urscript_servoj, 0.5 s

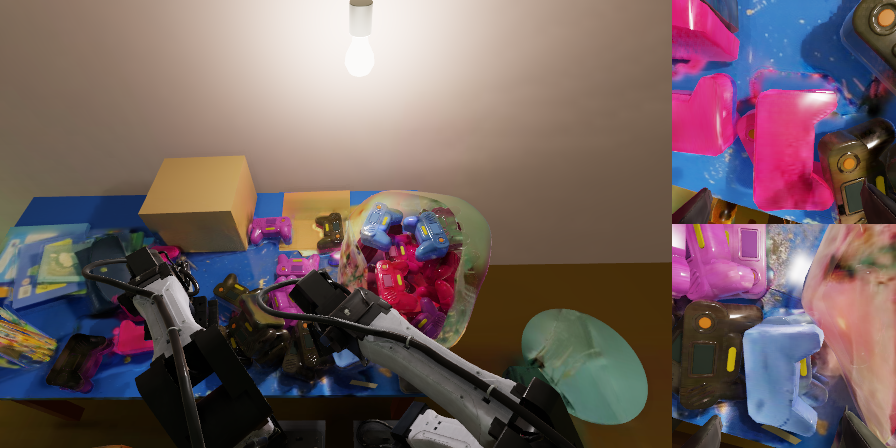R joints 46 65 51 -57 17 20, 197 -1 126, 41 3 -91, 38 -91 14, 72. L joints 40 81 57 -52 -1 28, 217 328 96, 17 17 -97, 22 -97 -13, 92. Camera -105 -8 817, 64 2 -77, 0 -100 -3
servoj([0.8115, 1.1424, 0.8829, -0.9954, 0.2895, 0.3485]) # right
rq_move(55) # right
servoj([0.6910, 1.4219, 0.9994, -0.9121, -0.0205, 0.4885]) # left
rq_move(0) # left

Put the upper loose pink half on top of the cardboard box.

servoj([0.9177, 1.2270, 0.6745, -0.7562, 0.4265, 0.4256]) # right
rq_move(56) # right
servoj([0.6128, 1.6428, 0.9988, -0.7010, -0.0347, 0.4100]) # left
